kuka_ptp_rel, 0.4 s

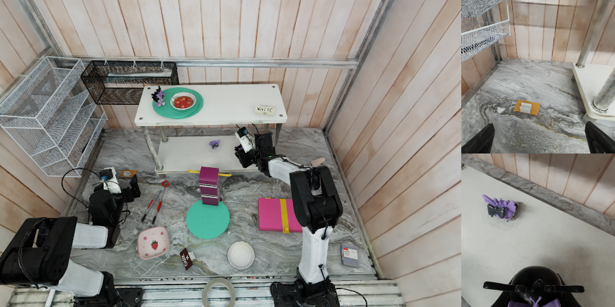R joints 15 115 74 4 -16 -12, 516 -124 109, 67 45 -58, 56 -83 1, 36. L joints 1 88 15 61 -6 -4, 375 327 126, 97 11 -21, 13 -99 5, 93. Camera -118 -57 882, 63 -2 -78, -2 -100 1

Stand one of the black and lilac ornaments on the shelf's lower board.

R: PTP_REL {A1 0.01, A2 0.92, A3 -0.83, A4 1.04, A5 0.02, A6 0.22}
R: GRIP(30.6)
